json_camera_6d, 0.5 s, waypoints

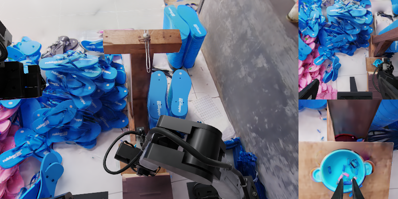R -26 230 800, -6 12 99, 99 -13 7, 12. L -287 -31 419, -9 2 100, 99 -8 9, 92. Camera 951, 5 -46 -88
{"right": {"position": [-0.026, 0.230, 0.800], "rotation": [-0.136, -0.985, 0.109, 0.989, -0.129, 0.071], "gripper": 0.012}, "left": {"position": [-0.287, -0.031, 0.419], "rotation": [-0.082, -0.997, 0.008, 0.992, -0.081, 0.094], "gripper": 0.092}}

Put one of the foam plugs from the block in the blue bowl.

{"right": {"position": [-0.034, 0.222, 0.803], "rotation": [-0.108, -0.989, 0.096, 0.991, -0.100, 0.084], "gripper": 0.009}, "left": {"position": [-0.287, -0.031, 0.419], "rotation": [-0.082, -0.997, 0.008, 0.992, -0.081, 0.094], "gripper": 0.092}}
